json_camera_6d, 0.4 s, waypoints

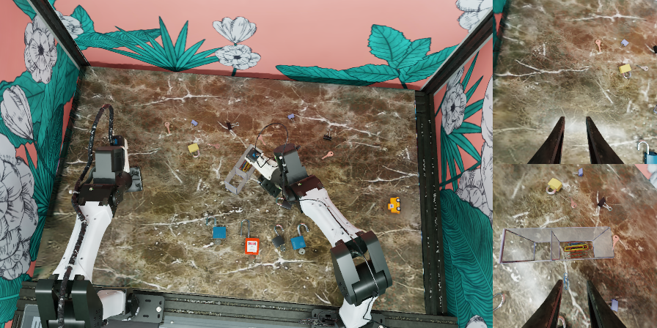R 50 25 1202, -45 -13 88, 61 -77 19, 32. L -321 26 1143, 0 -19 98, 100 -8 -2, 29. Camera 1226, 0 -30 -95
{"right": {"position": [0.050, 0.025, 1.202], "rotation": [-0.655, -0.625, -0.425, 0.610, -0.769, 0.191], "gripper": 0.032}, "left": {"position": [-0.321, 0.026, 1.143], "rotation": [-0.086, -0.978, -0.189, 0.996, -0.084, -0.021], "gripper": 0.029}}

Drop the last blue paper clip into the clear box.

{"right": {"position": [0.050, 0.045, 1.225], "rotation": [-0.715, -0.554, -0.426, 0.516, -0.830, 0.213], "gripper": 0.032}, "left": {"position": [-0.321, 0.027, 1.142], "rotation": [-0.088, -0.978, -0.188, 0.996, -0.085, -0.026], "gripper": 0.030}}
